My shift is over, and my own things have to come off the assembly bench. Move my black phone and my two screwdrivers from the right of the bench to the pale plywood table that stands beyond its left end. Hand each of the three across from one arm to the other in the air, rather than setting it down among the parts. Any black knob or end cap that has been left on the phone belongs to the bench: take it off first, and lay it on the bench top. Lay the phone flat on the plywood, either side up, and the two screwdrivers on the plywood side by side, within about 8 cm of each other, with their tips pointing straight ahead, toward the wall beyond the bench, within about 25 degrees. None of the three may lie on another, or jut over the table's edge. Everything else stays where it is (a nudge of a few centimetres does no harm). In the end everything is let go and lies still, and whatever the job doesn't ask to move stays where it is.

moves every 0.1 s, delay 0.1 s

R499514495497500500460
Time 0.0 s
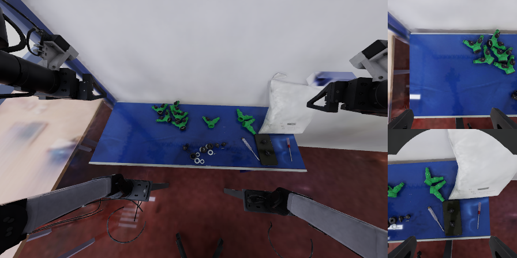C564 R598569303503589546600502490092 L419569314502589546600499497092

R498529490494500500460
R497539486492499500470
R499522491497500499489
R500518493499500498495
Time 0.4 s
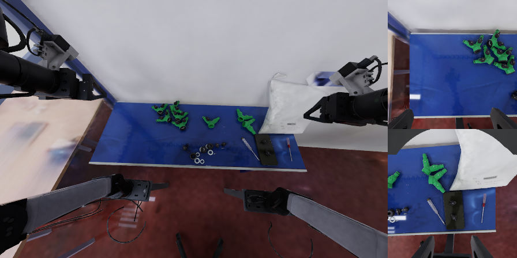C564 R597580299500593536599504490045 L419569314502589546600499497092

R500522492499499497500
R499533488496499498500
R500523492497499497500
R501522494498498497500
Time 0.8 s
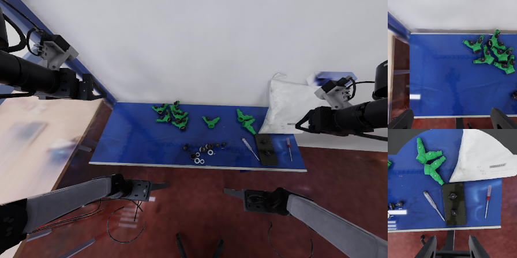C564 R596590295499595530599505490042 L419569314502589546600499497092

R500525494498498497500
R498535489495498498500
R499523493497498497500
R499522494497497497500
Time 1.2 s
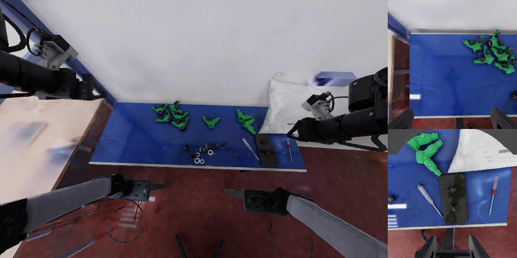C564 R595599292499597524599504489042 L419569314502589546600499497092

R499525494497497497500
R498536489495497498500
R499525492496497498500
R500523495497497497500
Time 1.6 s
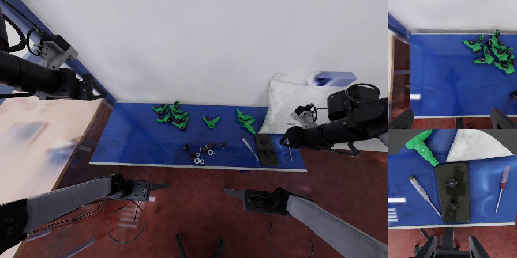C564 R594611287498599515599504490042 L419569314502589546600499497092

R500522498498497497500
R499528495496497498500
R499525494495498498500
R500520497496498498500
